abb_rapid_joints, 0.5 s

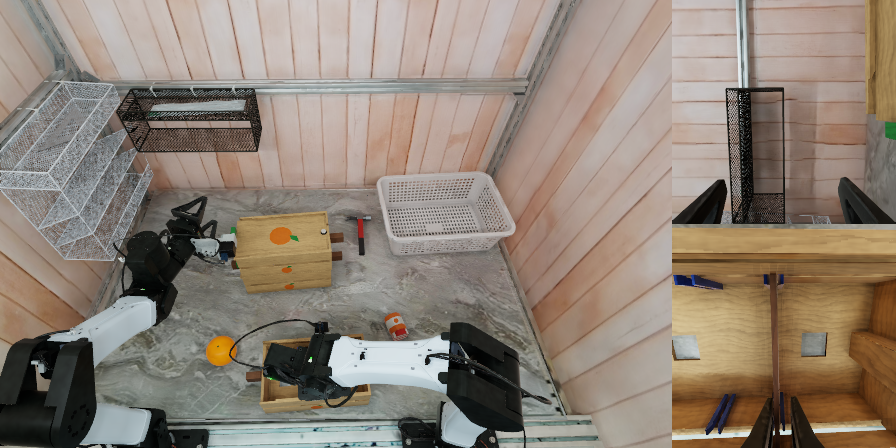R joints 74 93 60 -55 11 71, 106 -45 61, 18 -1 -98, 5 -100 2, 13. L joints -4 82 40 42 17 90, 437 226 251, 93 -36 -1, 0 1 -100, 77. Camera -119 -62 882, 63 -1 -77, -2 -100 0
T_ROB_R: MoveAbsJ [74.5,92.7,60.2,-55.5,10.7,70.8], vmax, fine, tool0;
T_ROB_R: g_MoveTo 12.9;
T_ROB_L: MoveAbsJ [-3.8,81.6,39.6,42.5,16.9,90.3], vmax, fine, tool0;
T_ROB_L: g_MoveTo 77.2;

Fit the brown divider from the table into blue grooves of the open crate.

T_ROB_R: MoveAbsJ [69.5,85.8,74.5,-79.0,7.0,50.1], vmax, fine, tool0;
T_ROB_R: g_MoveTo 73.4;
T_ROB_L: g_MoveTo 78.1;
